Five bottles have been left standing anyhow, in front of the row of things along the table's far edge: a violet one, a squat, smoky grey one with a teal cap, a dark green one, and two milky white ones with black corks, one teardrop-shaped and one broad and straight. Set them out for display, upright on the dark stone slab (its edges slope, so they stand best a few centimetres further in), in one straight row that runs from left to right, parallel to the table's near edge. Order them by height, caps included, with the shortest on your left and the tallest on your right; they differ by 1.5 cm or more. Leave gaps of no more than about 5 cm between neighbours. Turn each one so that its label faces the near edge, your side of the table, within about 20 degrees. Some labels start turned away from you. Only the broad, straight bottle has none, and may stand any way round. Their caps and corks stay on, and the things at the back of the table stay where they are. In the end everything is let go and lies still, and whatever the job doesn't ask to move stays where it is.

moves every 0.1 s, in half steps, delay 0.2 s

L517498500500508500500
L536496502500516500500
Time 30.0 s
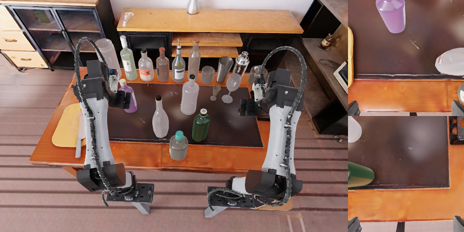C555 R579652362502589545600501494093 L442650371502586550600499498093

L563494503501530502493
L580492503501538502493
L558490504501530502500
L559490505500532500494
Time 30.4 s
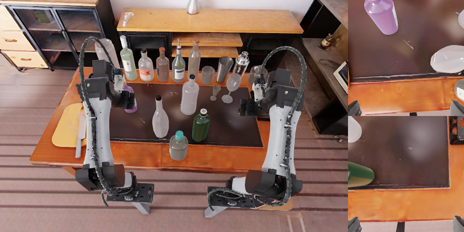C555 R579652362502589545600501494093 L450650372508587550599499486087

L568492507500536500494
L567496505500534500500
L577494503499538498495
L580492503501538497495
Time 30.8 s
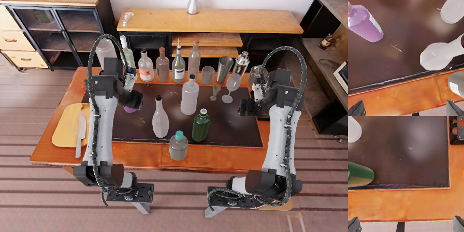C555 R579652362502589545600501494093 L461649373515587548595500469082

L570490503501534497500
L574492502501538497500
L578488504501540497500
L570488503501536497500
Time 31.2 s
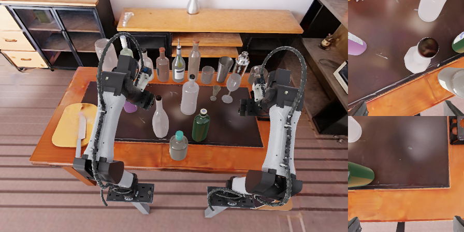C555 R579652362502589545600501494093 L471648373523586545589500454077

L579492502499538498500
L579494499499540498500
L572494499499536498500
L575500500498540497500
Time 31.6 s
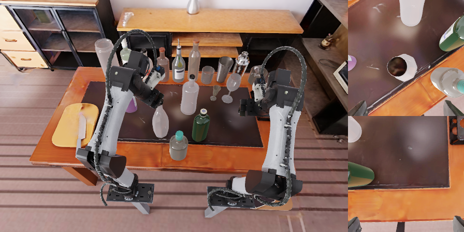C555 R579652362502589545600501494093 L483647374532586540577501437077

L579504499496542498500
L569504498499538498500
L574516498499540498500
L574522498499542498500
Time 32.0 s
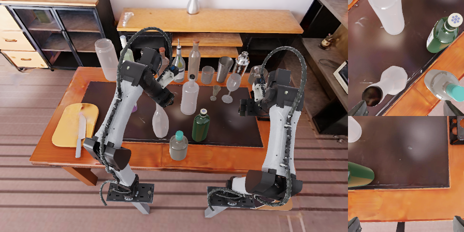C555 R579652362502589545600501494093 L495647375539586532564500423077

L567518502499538496500
L575524507499542496500
L579528509501544494500
L567520505503536493500
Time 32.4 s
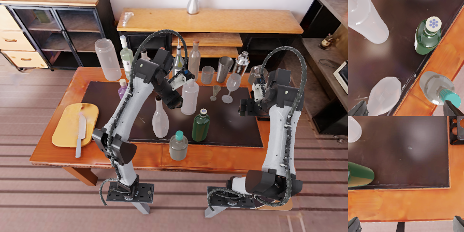C555 R579652362502589545600501494093 L504652375543588523549499413077

L568520504503538493500
L565520506503538493500
L553514507503532493500
L554520504501530494500
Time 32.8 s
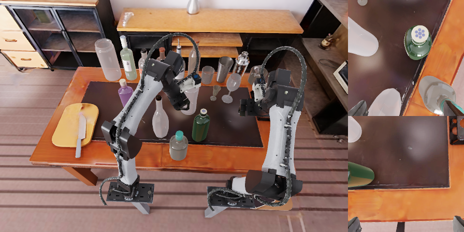C555 R579652362502589545600501494093 L512656376546587516535499406077

L549518500501528494500
L547512502501526494500
L542514501500522493500
L534516501498518494500
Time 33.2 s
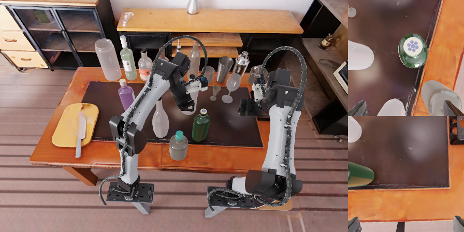C555 R579652362502589545600501494093 L519659377548587510522499403077

L529516497498514494500
L529516497497512495500
L528518498497510495500
L525522497496510498500
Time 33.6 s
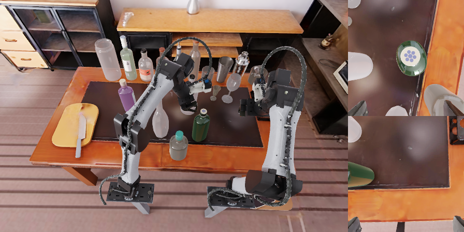C555 R579652362502589545600501494093 L523661377549587508515501401077

L523524499496508498500
L522524497496508498500
L518522498495506496500
L515518497495504496500
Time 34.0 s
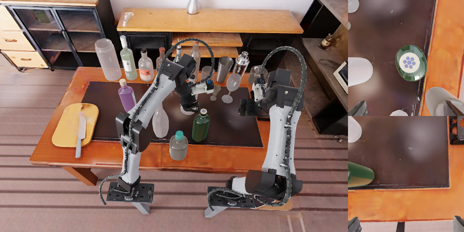C555 R579652362502589545600501494093 L525662378550586507513501401077

L512514497495504496500
L511510495496504498500
L511508495496504498500
L511508495496504498500
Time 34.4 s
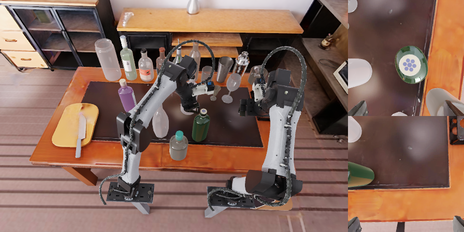C555 R579652362502589545600501494093 L526664378550586507513501401077

L511508495496504498500
L509508496496504498500
L509508496496504498500
L509508496496504498500
L509508496496504498500
L509508496496504498500
L509508496496504498500
L507508495
L505504497
hold
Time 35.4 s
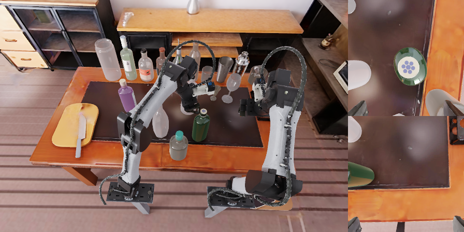C555 R579652362502589545600501494093 L527664378551586506511500401077

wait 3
L510518500499504503500
L519534504499508506500
L531556506500512510500
L536572509500514514500
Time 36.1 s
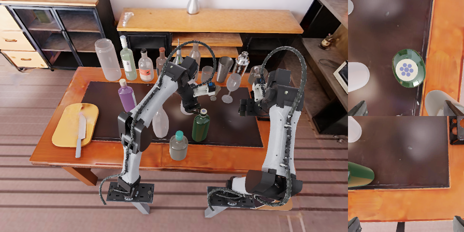C555 R579652362502589545600501494093 L528666377551586504509499400077

L534572511502514513500
L527566511503512512500
L517550510507510510500
L511538509506506508500
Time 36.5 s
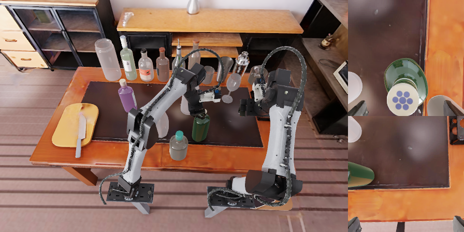C555 R579652362502589545600501494093 L534676377546589498501497400077

L504522509506504505460
L498512508506500505460
L494508509503500505460
L493506507503498505463
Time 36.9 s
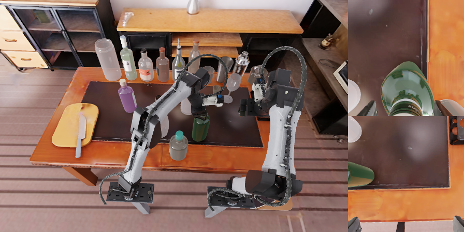C555 R579652362502589545600501494093 L537682377545589497497498400037

L493506507503498505470
L493506507503498505471
L493506507503498505471
L502476511508500494490
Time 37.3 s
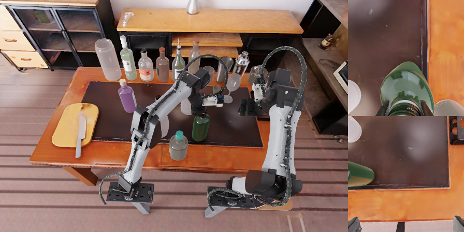C555 R579652362502589545600501494093 L537682377545589497497498400030

L513448513514500485490
L510422508513500487490
L506398505513500487490
L507402503513502487490
L503418498510502486490
L500444493506502488490
L500456493503500491490
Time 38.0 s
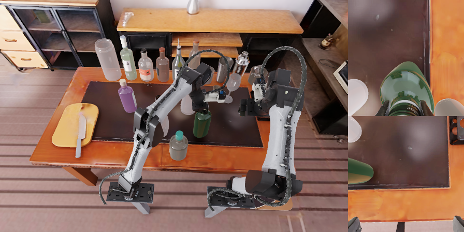C555 R579652362502589545600501494093 L538674379546589500496501400030

L503456498506500488490
L508454502508500487490
L509452503510500486490
L509452503510500486490
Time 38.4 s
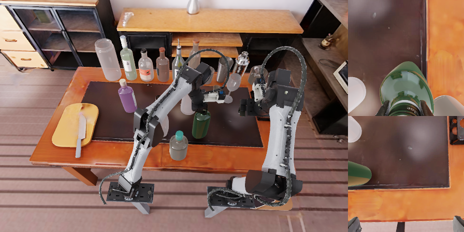C555 R579652362502589545600501494093 L537675378544590497496499400030

L500438510510490483490
L492424517512480479490
L475420531512466479490
L462412543514454478490
L445400555519444478490
L441390560523440477490
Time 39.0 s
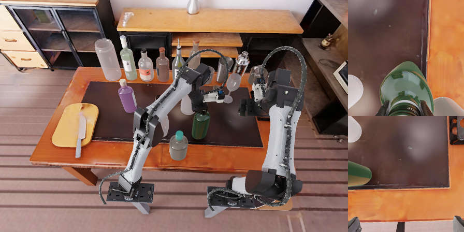C555 R579652362502589545600501494093 L535677379543590499506495400030

L443388561525440476490
L446394559523440477490
L447400561521440478490
L445404562522438480490
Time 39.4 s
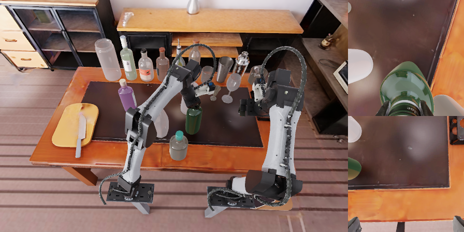C555 R579652362502589545600501494093 L526674387542590512533498406030

L443404561524438479490
L441402562525436480490
L440396565527436479490
L442392571530436480490
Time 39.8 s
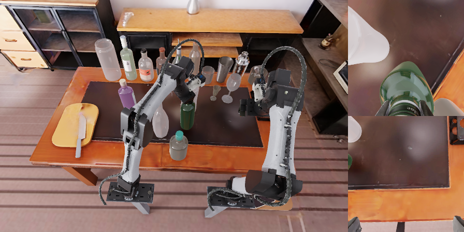C555 R579652362502589545600501494093 L517674394536591522558497419030

L443400573529436482490
L446408573526438485490
L444412570525436487490
L441424562521436488490
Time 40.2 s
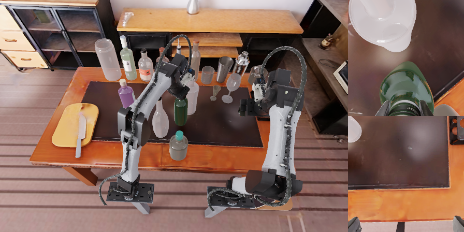C555 R579652362502589545600501494093 L510673401528591530576498435030

L436438559518436490490
L433440554517434493490
L431436552520434494490
L431432552523434494490
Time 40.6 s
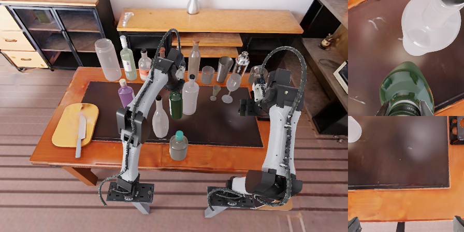C555 R579652362502589545600501494093 L501670408518591538592498461030

L425430547524434493490
L422432542524432493490
L416438533524432496490
L413442526522432497490
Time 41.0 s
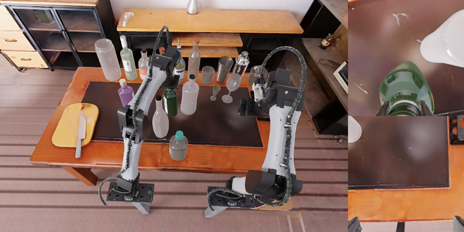C555 R579652362502589545600501494093 L493670413506591541599499488030

L407440513523432499490
L403434504524432500490
L399436494526430502490
L395436485526430502490
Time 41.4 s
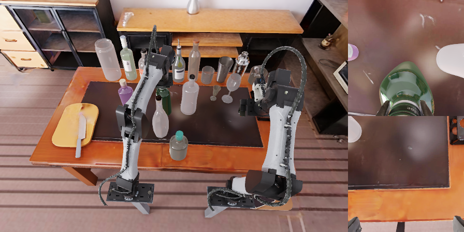C555 R579652362502589545600501494093 L483670414494591540599500516030

L391434475527430504490
L389424469529430504490
L389416465533430506490
L388418461532432507490
